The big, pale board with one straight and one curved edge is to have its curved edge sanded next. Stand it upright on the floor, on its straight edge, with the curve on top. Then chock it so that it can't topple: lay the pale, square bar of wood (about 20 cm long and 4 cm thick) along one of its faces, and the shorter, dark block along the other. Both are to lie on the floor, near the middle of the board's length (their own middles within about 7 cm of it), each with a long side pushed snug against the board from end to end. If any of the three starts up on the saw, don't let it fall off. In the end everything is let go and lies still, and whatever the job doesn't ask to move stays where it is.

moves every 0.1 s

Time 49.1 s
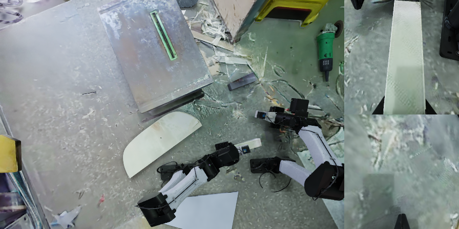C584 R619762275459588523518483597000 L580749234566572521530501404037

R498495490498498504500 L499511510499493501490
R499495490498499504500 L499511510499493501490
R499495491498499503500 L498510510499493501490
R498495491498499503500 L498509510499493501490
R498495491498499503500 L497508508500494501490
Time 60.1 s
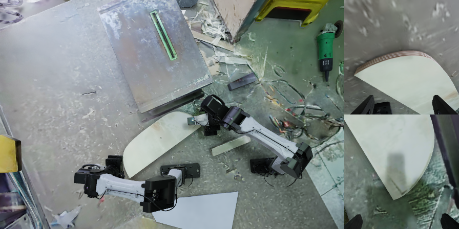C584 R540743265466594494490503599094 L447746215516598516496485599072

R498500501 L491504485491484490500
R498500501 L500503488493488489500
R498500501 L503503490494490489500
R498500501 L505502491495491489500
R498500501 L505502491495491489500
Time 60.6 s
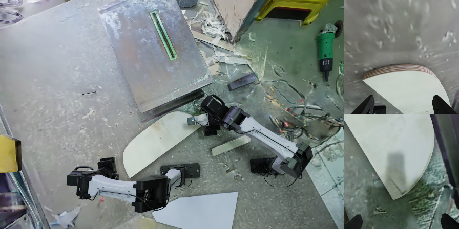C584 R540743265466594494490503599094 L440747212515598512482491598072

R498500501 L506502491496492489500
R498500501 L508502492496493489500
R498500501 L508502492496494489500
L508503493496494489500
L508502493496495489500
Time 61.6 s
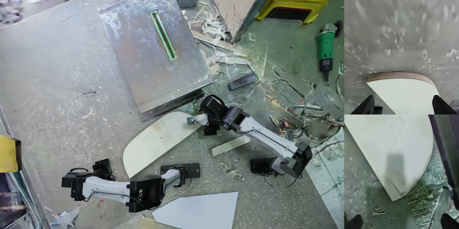C584 R539743265465594494490502599094 L436748209516598509471496596072

L515501497499500491500
L515501497499500491500
L515501497499500491500
L515501497499500491500
L515501497499500491500
L514501498499500491500
L511501499499500493500
L507500500500500496500
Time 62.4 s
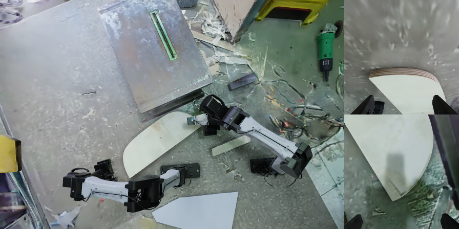C584 R539743265465594494490502599094 L439748208522597508471499596072

L504499500
L504499500
L504499500
L504499500
L504499500
L504499500
L503499501
L502499501
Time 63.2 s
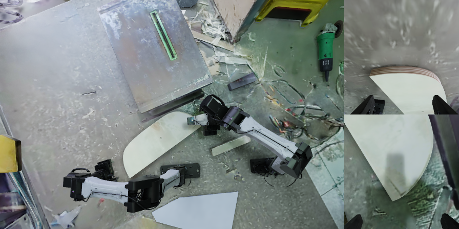C584 R539743265465594494490502599094 L440748208523597508470499596072

hold
hold
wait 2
R498514498 L502509501501500496500
R496529497 L505518501503500492500
R496537496 L506521500503500490500
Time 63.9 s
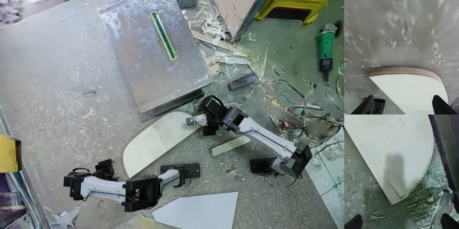C584 R538746265465593495489502599094 L440751208528596508470500595072

R497546496 L507523500504500490500
R495546498 L508522501504500490500
R495536500 L507517502504500492500
R496531501 L507519502504500493500
R496526502 L507520502504501494500
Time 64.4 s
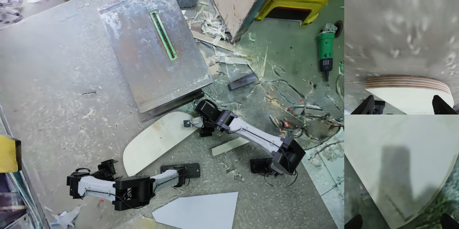C584 R537761264466594494488502599094 L442758207538592511469501595072

R497524501 L507521502503501496500
R498523499 L507523503503501497500
R498517498 L506519503
R497512498 L504516503
R495509498 L504512503
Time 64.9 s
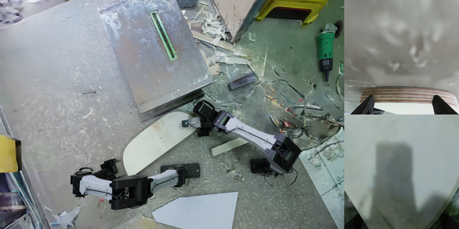C584 R534766264465594494488501599094 L443764208541591512470501595072

R493508498 L505510503
R491506498 L507507504
R489502500 L508506504
R493503500 L509504505
R497503500 L509502506
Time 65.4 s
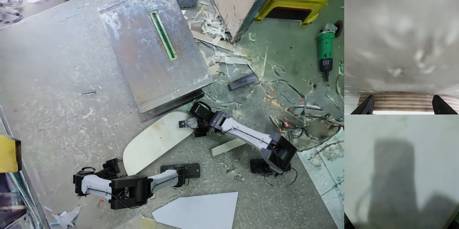C584 R532767264466594495488501599094 L446766208542590512470501595072

R499503499500501500495 L507500505
R499503499500501500495 L504498504
R499503499500501500495 L503496504
R499503499499501500506 L503496504
R499503499 L503496504
R498501499 L505496506
R497499498 L507496507
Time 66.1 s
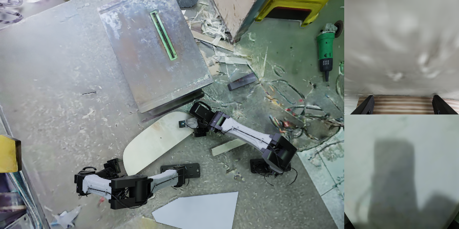C584 R532767264466594495489502599094 L446767208542590512470501595072

R497497498 L509495508
R497495498 L511495510
R497494498 L513495511
R497492498 L514495512
R498492499 L516495512502499498500
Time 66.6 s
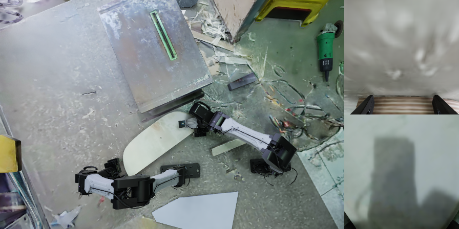C584 R532767264467594495490502599092 L446767208538592511471501596072

R499492499500500502506 L517495513502499497500
R501493499 L520495515503500496500
R504493499 L523495516503500495500
R509493499500501502500 L526495518503500495500
R513493499 L530494520504501494500
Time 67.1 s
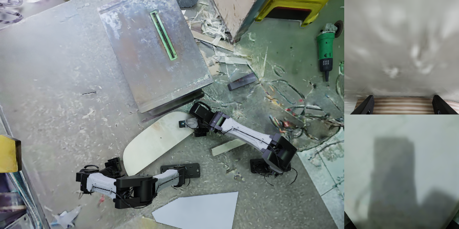C584 R533767264467594495490501600090 L446767208534594509472501596072

R518493499499502502506 L534494522504501492500
R521493499499503502506 L538494523505501490500
R524493499499503502506 L541494523505501490500
R526493498499503502506 L543494523504501490500
R528493498499502501506 L545494523504502490500
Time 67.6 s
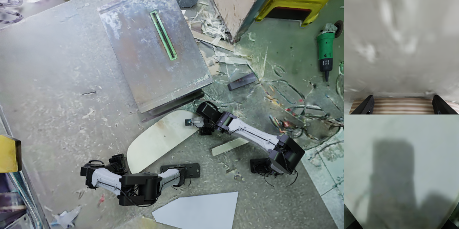C584 R540767265467594498495501600084 L451768213533594507476501597072

R528493497498502502506 L546494524504502490500
R530492497499502502506 L549494524504502489500
R532492496499502502506 L550494524504502489500
R532492496499501503506 L551494523504501489500
R532493496498501503500 L552494523504501489500
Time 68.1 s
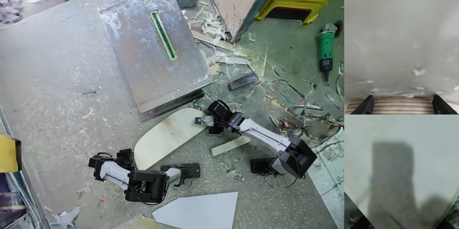C584 R552767266468595500502500600077 L459767219534594505482501598072

R531493496498501503500 L553494522504501490500
R530493495498501503500 L552494522503501490500
R530493494499500503500 L552494521503500490500
R530492494499500504500 L551494520503500490500
R529492494499499504500 L551494519503499490500
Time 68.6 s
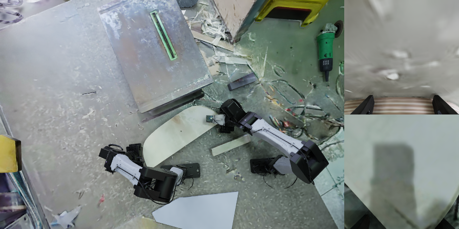C584 R565767267468595502508500600077 L470767225534594503489501599072

R529493494499499504500 L552494519503499490500
R529494494498499504500 L552494518503498490500
R531496493498500503500 L553494518503498489500
R531496492498499503500 L553495517503498489500
R531496490498499503500 L552495516503498489500
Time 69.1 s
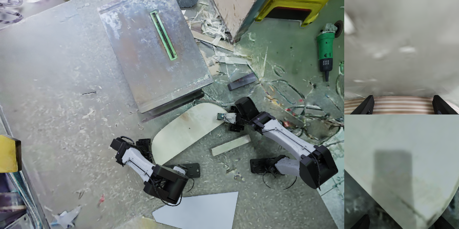C584 R578766270467594505512499599077 L481767230534594501494502600072

R531497490497499503500 L552495516503498490500
R531497489497499503500 L552495515503497490500
R531498489497499502500 L554495514502497489500
R531498487497498502500 L554495513502497488500
R530497487497498503500 L551495513502496489500
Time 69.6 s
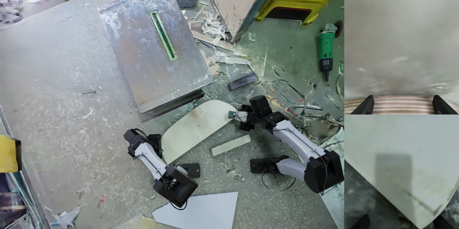C584 R590765271467594507517498599077 L493767235534594499499501600072

R530498487496498503500 L550495512502496489500
R529499486496498503500 L550495512502495489500
R529499486496497503500 L550495513502495490500
R528499485496497503500 L549496513502495490500
R528499485497497503500 L548496513502495490500
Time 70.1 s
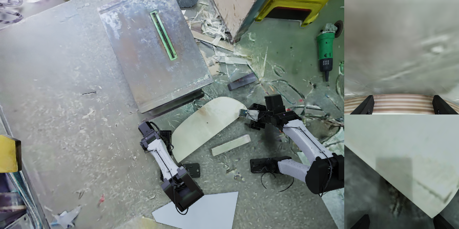C584 R603765273467594508520498598077 L505766239535594497503502600072

R527499484497498503500 L547497512502495490500
R525499485497498503500 L545497512503495490500
R518499485497497503500 L537497510503494491500
R514499486497497503500 L532497509503494491500
R512498487497497503500 L528497509503494492500
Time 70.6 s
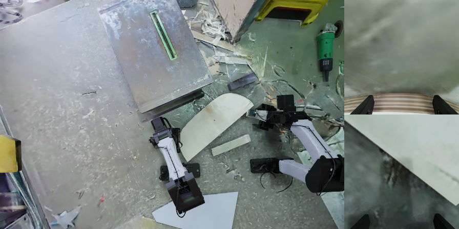C584 R613765272467594508521499598077 L515766242536593496504503600072

R511498488497498503500 L527497509504495492500
R509498490498499503500 L526497509504496492500
R507498491498499503500 L524497509504496492500
R506498491498499503500 L523497509504496492500
R506498491498499503500 L522497509504496492500
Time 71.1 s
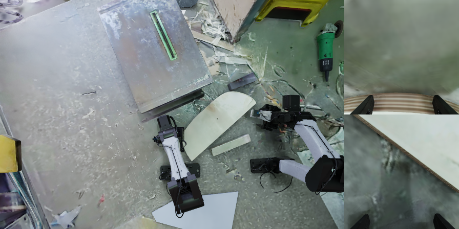C584 R617765272467594508521499598077 L519766243536593495503504600072

R505498491498499503500 L521497509505497492500
R504498492497499503500 L520497509505497492500
R502498492497499503500 L518497508505497492500
R500498492497499503500 L517497508505497492500
R499498492498499504500 L515497508505497493500
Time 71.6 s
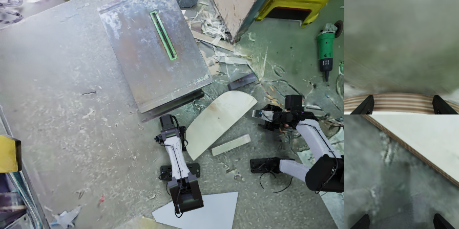C584 R619765272467594507520499598077 L521766243537593494503505600072

R498498492498500504500 L515497507505498493500
R498498492498500503500 L514497507506498493500
R498498492497500503500 L514497507506498493500
R498498492497500503500 L514497507506498493500
R498498492497500503500 L514497507505498493500
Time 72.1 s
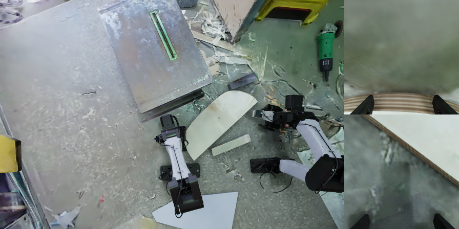C584 R619765272467594507520499598077 L522766243537593495502504600072

R498498492497500503500 L514498507505498493500
R498498492498500503500 L514498507505498493500
R498498494498500503500 L513498507505498493500
R498499495 L513497507505498493500
R498499496 L513497507505498493500
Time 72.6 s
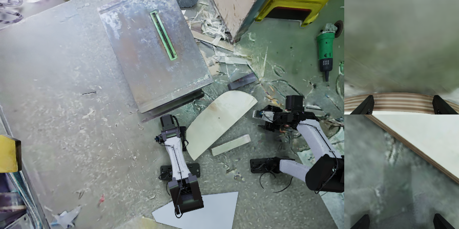C584 R619765270465594506520501598077 L522766243537593495502505600072

R499499497 L513498507505498493500
R499499497 L513498507505498493500
R499499497 L513498507505498493500
R499499497 L513498507505498493500
R499499497 L513497507505498493500
R499499497 L513497506505498493500
R500499497 L512497506504499493500
R500499498 L510497505503499494500
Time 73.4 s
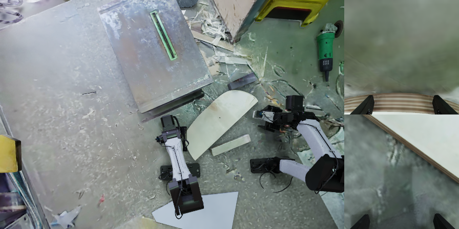C584 R619765270465593505520502598077 L523766244538592496502503600072

L509497505503499494500
L509497505503499494500
L509497505503499494500
L509497505503499494500
L509497505503499494500
L508497504503499495500
